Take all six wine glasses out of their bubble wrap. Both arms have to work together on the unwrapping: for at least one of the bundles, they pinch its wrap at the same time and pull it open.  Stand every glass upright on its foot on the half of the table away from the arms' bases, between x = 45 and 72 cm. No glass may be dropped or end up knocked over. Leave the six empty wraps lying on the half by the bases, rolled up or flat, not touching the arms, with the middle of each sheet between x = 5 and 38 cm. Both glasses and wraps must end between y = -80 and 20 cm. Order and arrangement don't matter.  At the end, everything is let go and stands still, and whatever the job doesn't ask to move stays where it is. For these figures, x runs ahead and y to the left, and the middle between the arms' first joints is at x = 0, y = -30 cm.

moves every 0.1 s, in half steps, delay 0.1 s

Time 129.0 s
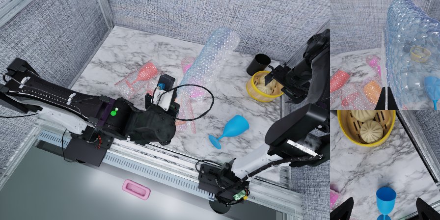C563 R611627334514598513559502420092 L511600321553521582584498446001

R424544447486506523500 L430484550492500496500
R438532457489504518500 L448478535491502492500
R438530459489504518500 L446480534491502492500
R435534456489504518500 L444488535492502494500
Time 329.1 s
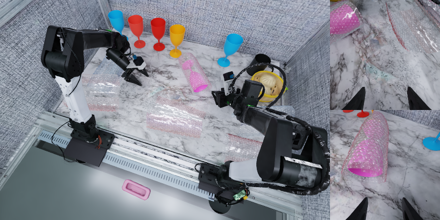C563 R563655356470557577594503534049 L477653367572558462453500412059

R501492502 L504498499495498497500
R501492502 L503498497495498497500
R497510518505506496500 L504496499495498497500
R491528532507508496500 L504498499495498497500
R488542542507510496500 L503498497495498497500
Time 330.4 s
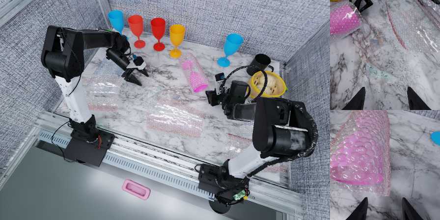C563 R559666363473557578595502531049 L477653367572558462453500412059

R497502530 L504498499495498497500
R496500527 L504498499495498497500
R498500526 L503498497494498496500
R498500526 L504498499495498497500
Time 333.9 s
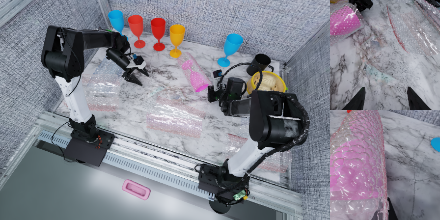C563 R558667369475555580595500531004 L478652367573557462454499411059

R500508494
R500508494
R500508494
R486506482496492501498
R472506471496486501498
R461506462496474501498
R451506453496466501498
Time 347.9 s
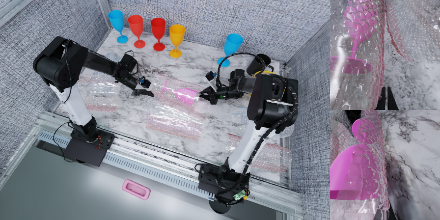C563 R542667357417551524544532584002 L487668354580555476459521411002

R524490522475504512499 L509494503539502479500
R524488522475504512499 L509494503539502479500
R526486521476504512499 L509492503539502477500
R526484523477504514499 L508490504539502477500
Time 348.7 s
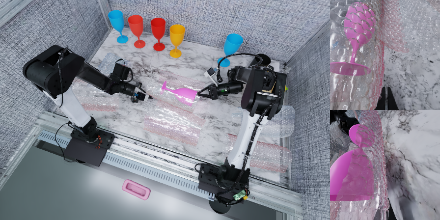C563 R543669359410543506536565567002 L486668353588548494465556425002

R528480522487508513499 L507486502529504480500
R527478519498508507499 L507486502520504485500
R527476519506508504499 L509490501511504488500
R528476521509508503499 L507494502506504492500
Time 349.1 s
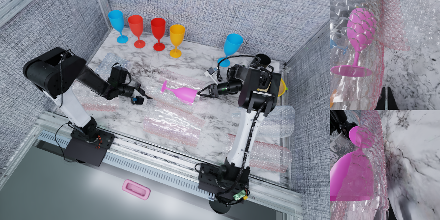C563 R543669359408540501533574559002 L486667352590543499468567433002

R526478523511508503499 L505496503504502492500
R524478524511508503499 L505496503502502493500
R524478524511508501499 L503496503502502493500
R523478524511508501499 L503498501500502494500
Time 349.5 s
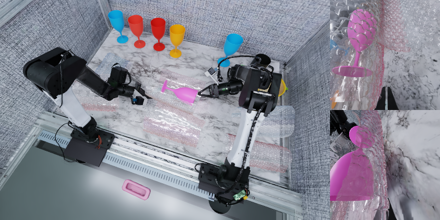C563 R544669359408539501533574559002 L487667352591542500468568434002

R523478524511508501499 L503498501500502494500
R523482524511508501524 L503500501500502494525
R523484524511508501524 L503502501500502494525
R520482523509508503522 L503504510501500496522
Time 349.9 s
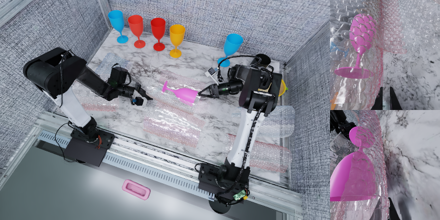C563 R545670359409541502534573560016 L487667350591542497466568434016

R506476519506506506506 L506498525504494494506
R501472516504504507500 L506494532507492496500
R500474515502504508500 L505492536508490498500
R514472506501506497500 L489490545509490508500
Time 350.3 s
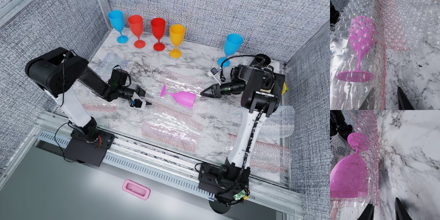C563 R548670360410543504536570562029 L486668348591542493464566434030

R527472498500506487500 L475488552510490518500
R539468490500506479500 L465480562510490526500
R552466485501506470500 L456482567512488532500
R557456494504516473500 L458472560503482537500
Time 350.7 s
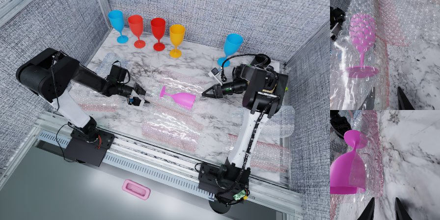C563 R551671359413549504541567562029 L483666349588547491459564435030

R554442506508526480500 L463456554498476540500
R549432514513532487500 L469440554496472539500
R547422529516536491514 L482430543494470540507
R546418538518538492514 L494432527491470543507
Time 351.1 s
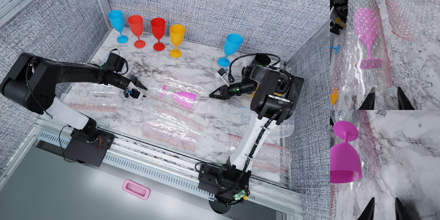C563 R560668357422561512555559559033 L480657353580560494452557434032

R540422540518536496508 L499442517488470542500
R538424538518536496524 L516446518490468541521
R538424540518536498524 L530450522492464540521
R538424538518536498513 L545448523496464539512
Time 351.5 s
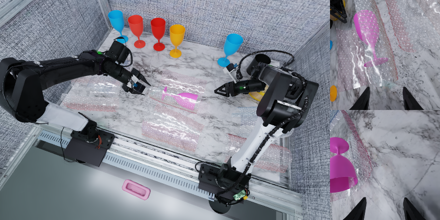C563 R567663361430565528568551552060 L483646349568573491444544429051

R538420540520536498524 L558456536500460538520
R538420538522536497523 L565470546500458538520
R537418536522536497512 L573480552501456535511
R526428529519526500500 L549488556504460526500
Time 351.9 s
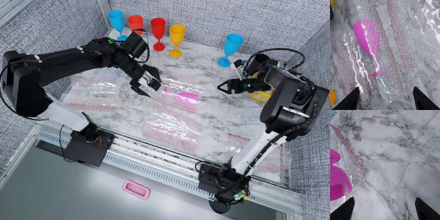C563 R574658364439567542579544543089 L493639345554583490440530426076

R527428531521526500500 L555492560507460523516
R529428533520526498500 L566496561509462522516
R533424531522530497500 L590494565512462524509
R524424530521524500500 L573496558511466515500
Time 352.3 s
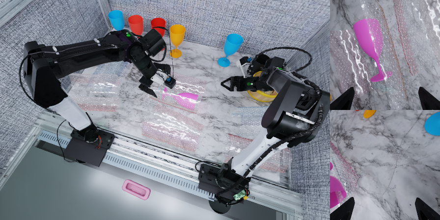C563 R579655367449568552586539534089 L502638346542590491441520421092

R526422527523524499500 L568502560513464515500
R528424527524526496500 L572508561512464517500
R529424526524528496500 L588510566514466518500
R525424526525522498500 L578512559514470512500
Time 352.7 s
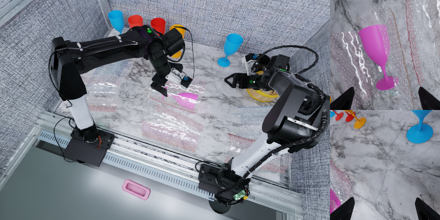C563 R583651370459568561591533525089 L512638347533594493444513418092

R516430524521514501500 L557518553514468512500
R507440517518506503500 L547516554514468510500
R499446511516502503500 L552516557517470507500
R497446509514502504500 L550520557516472505500
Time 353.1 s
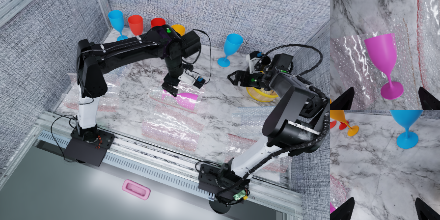C563 R587649372465567566594530519089 L520640348525597494446508416092

R495446510514500506500 L544520551516474503500
R494446508514500506500 L540514552515476501500
R492446509516498505500 L538512553516476499500
R492446509516498505500 L538512553516478499500
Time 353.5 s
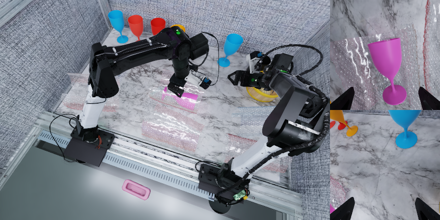C563 R587649372466567566594530518089 L524642349521598495449506414092

R492446509516498505500 L540516552516478499500
R492446509514498506500 L542516552516478499500
R492446507514498506500 L535516552518478498500
R492450507514498506500 L527512550518480496500
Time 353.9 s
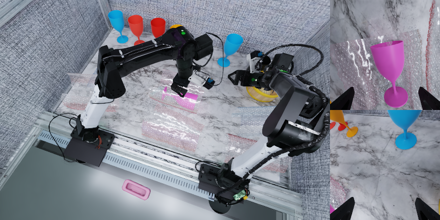C563 R587648372466566567594529518089 L527643349519598495450505414092

R492456507512498505500 L523510551517480494500
R492458507512498505500 L525508553517480494500
R491460505512498505500 L525508553517480493500
R491460505512498505500 L528508554517482493500
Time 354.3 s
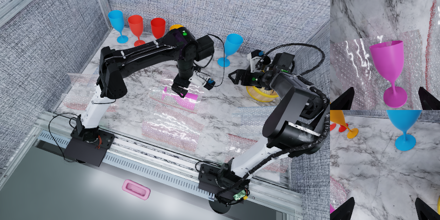C563 R587647372467566568594529518089 L527643349517598495450505413092

R491460505512496505500 L528510554517482493500
R491462505510496505500 L528508554517482493500
R491462505510496505500 L528510554518482492500
R491462505510498505500 L530510553518482492500
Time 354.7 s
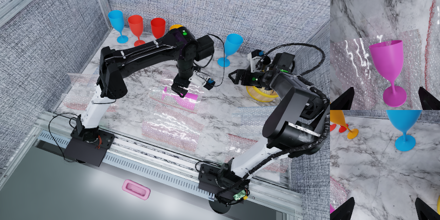C563 R587647372467566568594529518089 L526643348517598495450504413092

R491462505510498505500 L530510553518482492500
R491462505510496505500 L528510554517482493500
R491462505510496505500 L530510553518482492500
R491462505510496505500 L530510553518482492500
R491462505510498505500 L530510553518482492500
R491462505510496505500 L530510553516482491500
R491462505510496505500 L530510553516482491500
R491462505510496505500 L528508548516484491500
R491462505510498505500 L527506544516486491500
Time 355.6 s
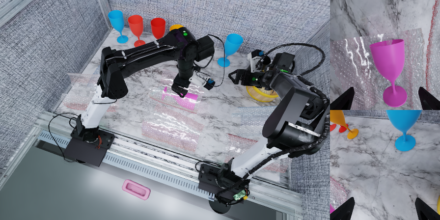C563 R587647372467566568594529518089 L526644349516599496451504413092

R491462505510498505500 L527504544516486491500
R491464505510498505500 L526504542514486491500
R491468505510496505500 L524504541514486491500
R491472505508496506500 L525504540514488491500
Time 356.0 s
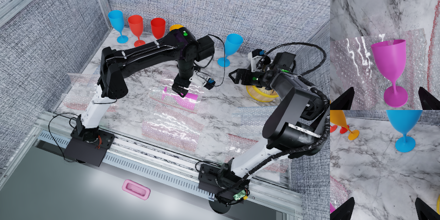C563 R587646372467565568594529518089 L527644350516599497452505412092

R494472506508496506500 L524504541514488491500
R494474506508498504500 L524504541514488491500
R494474506508498504500 L524504543514488491500
R494474506508498504500 L525504540514484491500
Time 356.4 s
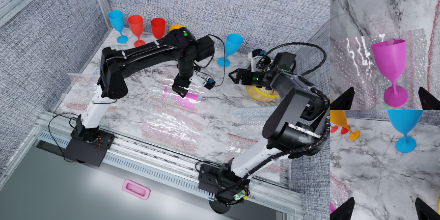C563 R587646372466564569594530518089 L527644350516599497452505412092

R494474506508498504500 L525502540514480491500
R494474506508498504500 L527502540514478491500
R494474506508496504500 L528500541514476491500
R494474506508496504500 L528500541514476491500
R496476506507498502500 L530500541514476491500
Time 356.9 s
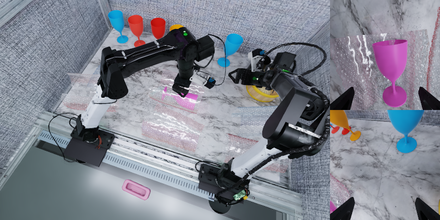C563 R586645372465564569593531519089 L527644350516599498456506410092

R497478505506498500500 L529512537515478493500
R499480504506498500500 L528524535513480494500
R500482506506498500500 L527534533513484494500
R500482506 L527544533513486494500
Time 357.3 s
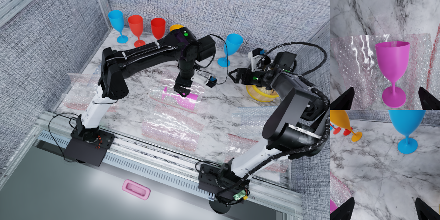C563 R586644372465563569593531519089 L528644350516599499460506408092

R500484506 L526542527515486493500
R500484506 L528532522515488489500
R500484506 L529522518517488486500
R499484504 L529508518518488484500
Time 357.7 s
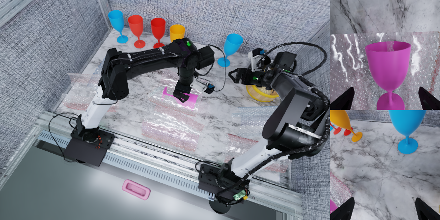C563 R586644372465563569593531519089 L526654348511599497460502408092

R499484504 L532486528519486479500
R499484504 L532474528520486479500
R501486504 L530472528519486479500
R501486504 L526476523517488482500
